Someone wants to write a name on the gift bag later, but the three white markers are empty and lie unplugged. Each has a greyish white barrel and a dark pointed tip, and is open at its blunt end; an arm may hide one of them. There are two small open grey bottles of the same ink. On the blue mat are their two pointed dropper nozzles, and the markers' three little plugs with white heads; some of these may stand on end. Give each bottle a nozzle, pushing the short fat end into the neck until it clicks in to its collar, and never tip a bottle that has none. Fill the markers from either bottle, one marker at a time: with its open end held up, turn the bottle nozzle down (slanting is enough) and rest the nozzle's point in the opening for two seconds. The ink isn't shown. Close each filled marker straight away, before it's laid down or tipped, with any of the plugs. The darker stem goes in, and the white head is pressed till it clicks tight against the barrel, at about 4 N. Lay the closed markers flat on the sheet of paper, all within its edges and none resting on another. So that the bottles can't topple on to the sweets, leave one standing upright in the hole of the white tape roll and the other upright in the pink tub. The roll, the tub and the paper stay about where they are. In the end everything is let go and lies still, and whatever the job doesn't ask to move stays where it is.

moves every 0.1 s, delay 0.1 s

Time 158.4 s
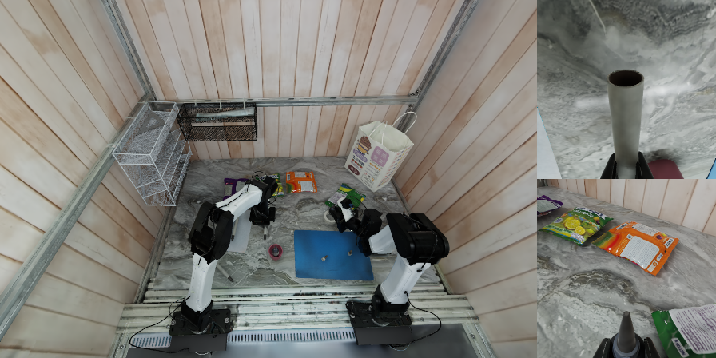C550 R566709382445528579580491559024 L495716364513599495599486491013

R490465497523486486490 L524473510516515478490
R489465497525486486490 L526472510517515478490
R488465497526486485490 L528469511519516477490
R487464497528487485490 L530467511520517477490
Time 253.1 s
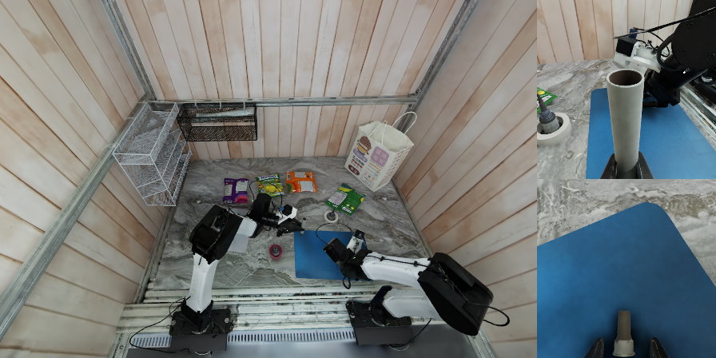C550 R581726339532577555587498451034 L533700353597511477477498403012

hold
hold
hold
hold
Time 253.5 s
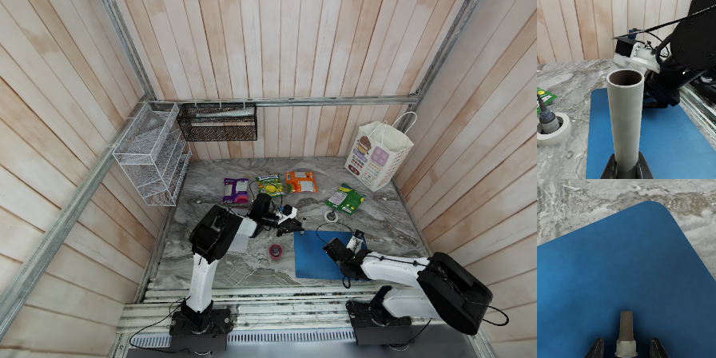C550 R580726339532578555587499451034 L533700353597511477477498403012

R500500499500500500467
R500501499500500500467
R501501499500500500487
R501500499500500500488
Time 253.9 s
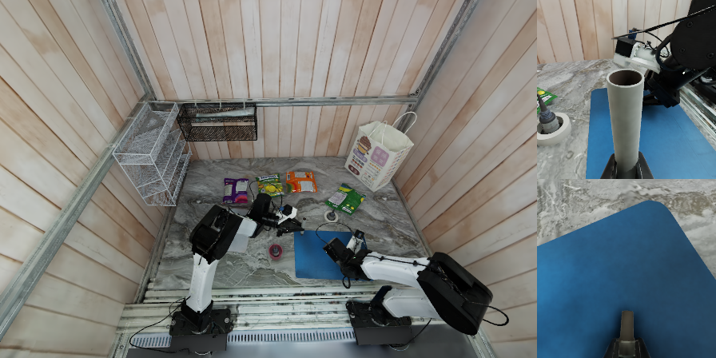C550 R580726339531578555587499451013 L533700353597511477477498403012

R501500499500500500488
R500500499500500500488
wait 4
R503488494 L500507501
R505476490499501501490 L500513501
R501467489496503507490 L500516501
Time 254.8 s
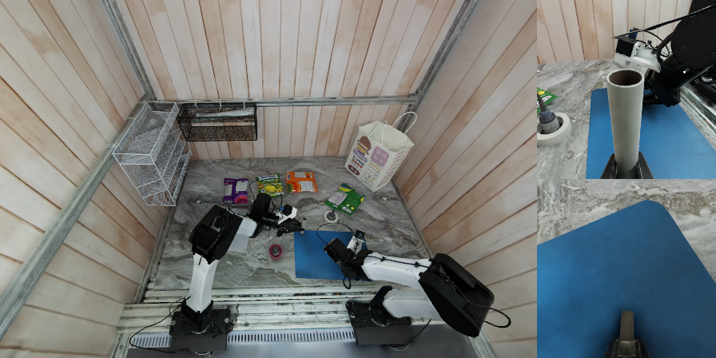C550 R581724338531578555587500451013 L533700353597511477477499403012

R495464490492506513490 L500519500
R485466497489508517490 L500519499
R480470501487509519490 L500518499
R474476503486509520490 L500517499
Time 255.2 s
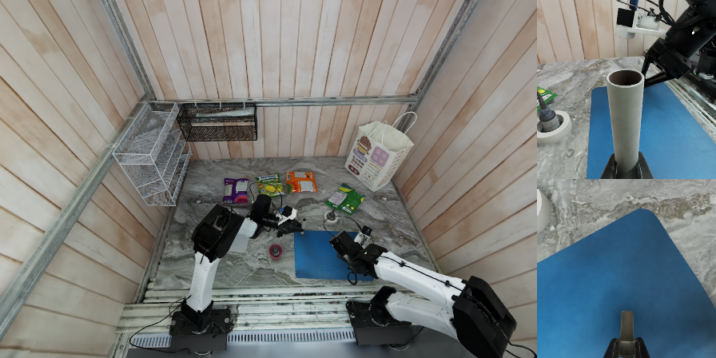C550 R578713337522585547583508445013 L533703353597511477477500403012

R470479505486509521490 L499518499
R468479505486509522490 L499518499
R466478507486510523490 L499518499
R466476508486511523490 L499518498
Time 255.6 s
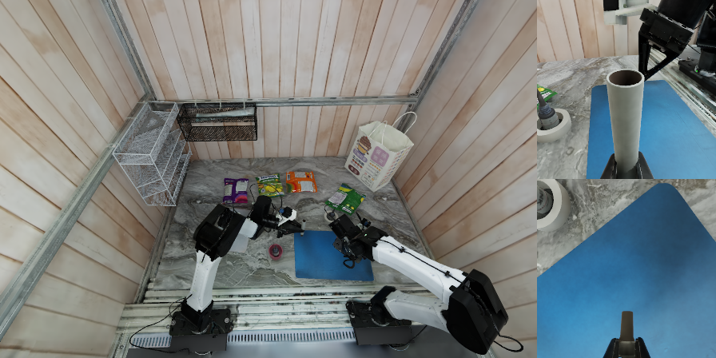C550 R570708339508594533575516436013 L533704353597510477477500403012

R465476508486511523490 L499519498
R465476507486511522490 L499519498
R466476507486511522490 L499519498
R466475507486512522490 L499518498
